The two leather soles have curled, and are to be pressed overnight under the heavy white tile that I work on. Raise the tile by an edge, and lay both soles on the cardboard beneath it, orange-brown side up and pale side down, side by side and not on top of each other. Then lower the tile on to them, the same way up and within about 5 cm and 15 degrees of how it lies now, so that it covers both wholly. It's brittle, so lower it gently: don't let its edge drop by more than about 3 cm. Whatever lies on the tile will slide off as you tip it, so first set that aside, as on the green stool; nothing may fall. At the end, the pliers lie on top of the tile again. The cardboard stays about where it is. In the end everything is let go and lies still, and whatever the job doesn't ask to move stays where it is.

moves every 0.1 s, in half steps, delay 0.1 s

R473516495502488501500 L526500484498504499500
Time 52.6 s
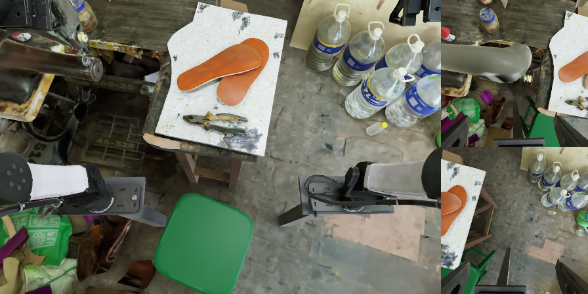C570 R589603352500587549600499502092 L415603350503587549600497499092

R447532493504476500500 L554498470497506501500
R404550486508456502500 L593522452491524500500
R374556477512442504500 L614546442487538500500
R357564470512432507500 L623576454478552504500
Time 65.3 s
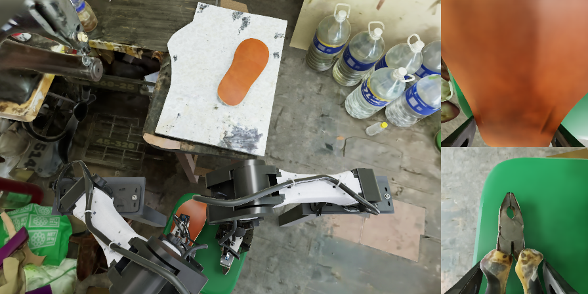C570 R507742252484582445406503533063 L464741247498600494597500475077

L504498500
hold
L504498500
L504498500
L504498500
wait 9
R495506502 L508506497
R490514502 L513512498
R493518501 L513518498
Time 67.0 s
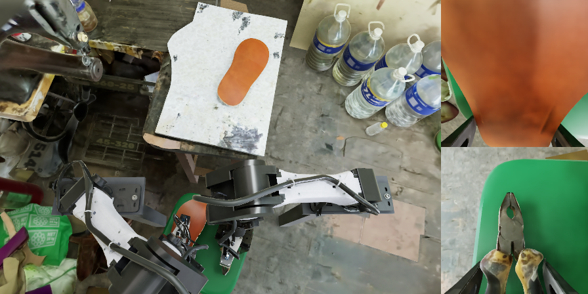C570 R505742252483582445405502532063 L466741246500600493597498475077

R504522502 L502522505
R510518503 L489522512503500506490
R508512502 L481520519505500507490
R504506502 L481516519505500507490
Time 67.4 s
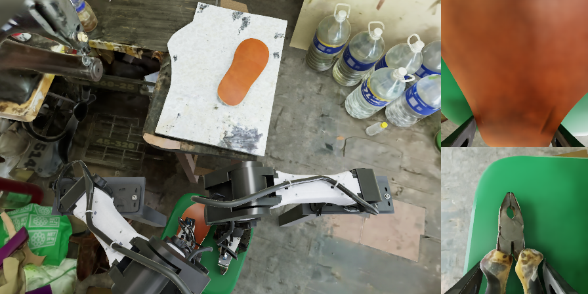C570 R505744252483582445405502532063 L469742244502600492597496475077

R504506502 L480514517505500507490
R505506503 L480514517505500507490
R505506503 L480514517503500506490
R505504503 L483512516503500506490
R504504502 L488506510
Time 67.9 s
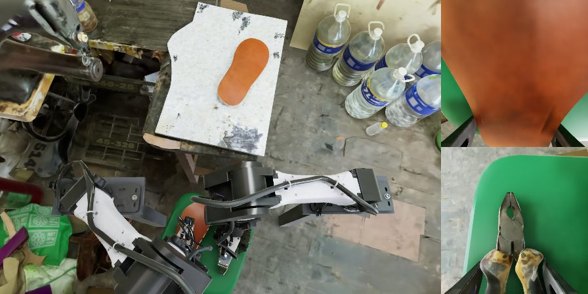C570 R505744252483582445405503532063 L467744246500600494597498475077

L494502503
L495502502
L496502500
L497500501
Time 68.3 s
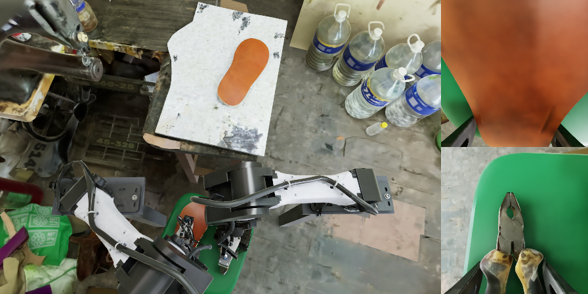C570 R506745252484582445405503532063 L467744247499600494597499475077

hold
hold
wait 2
R500500500500502500529 L501500498500500500516
R500500500500502500529 L501500498500500500516
